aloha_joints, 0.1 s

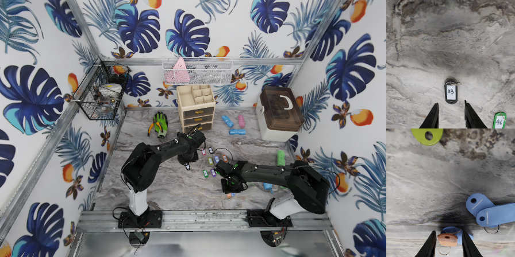R joints 52 87 41 -44 0 48, 134 -134 20, -1 0 -100, 7 -100 0, 33. L joints -41 107 74 -51 -9 -53, 289 87 61, 17 6 -98, 22 -98 -2, 33. Camera -131 62 892, 62 -1 -79, -1 -100 0
[-0.724, 1.870, 1.290, -0.882, -0.155, -0.931, 0.35, 0.904, 1.516, 0.711, -0.770, 0.007, 0.841, 0.35]

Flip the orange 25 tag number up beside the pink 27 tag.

[-0.724, 1.870, 1.290, -0.882, -0.155, -0.931, 0.34, 0.904, 1.508, 0.718, -0.783, 0.007, 0.839, 0.35]
